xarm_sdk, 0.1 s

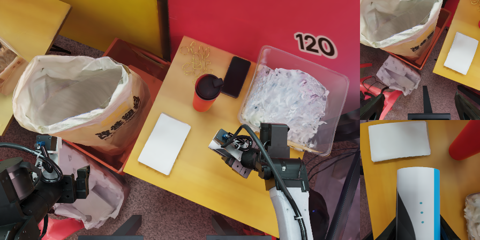R 327 -161 169, 24 40 -88, 83 -55 -3, 44. L 276 261 313, 47 0 -88, -2 -100 -1, 92. Camera 271 -10 912, 21 0 -98, 0 -100 0
right.set_servo_cartesian([327.0, -160.9, 168.6, -178.1, -28.0, 55.5])
right.set_gripper_position(409)
left.set_servo_cartesian([275.6, 261.0, 312.8, -179.2, -28.1, -1.8])
left.set_gripper_position(850)

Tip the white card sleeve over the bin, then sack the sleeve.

right.set_servo_cartesian([331.3, -164.9, 180.0, -179.5, -29.0, 54.6])
right.set_gripper_position(401)
